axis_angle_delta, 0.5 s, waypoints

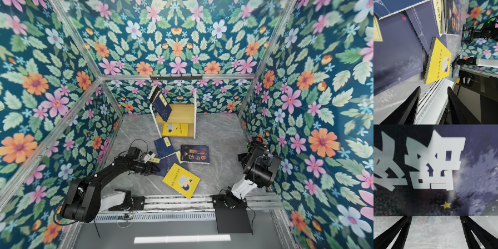R 208 -450 13, -1 5 -100, -99 -10 0, 89. L 160 140 84, -4 -82 -56, -9 -56 82, 51. Camera -120 -48 891, 64 -1 -77, -2 -100 0

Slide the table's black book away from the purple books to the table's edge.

right position: 0.5 -1.9 0.3; rotation: -0.62 -0.01 -0.79 3.3; gripper: 9.0
left position: -2.7 -0.2 -1.8; rotation: -0.77 0.43 -0.48 10.6; gripper: 5.1
